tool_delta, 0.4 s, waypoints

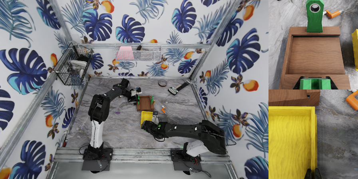R 150 846 339, 5 78 62, 100 0 -9, 6. L 33 805 549, 77 64 3, 4 0 -100, 31. Camera 907, 0 78 63, 100 0 0

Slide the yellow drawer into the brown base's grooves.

R516490508500504499494 L500500500500500500487
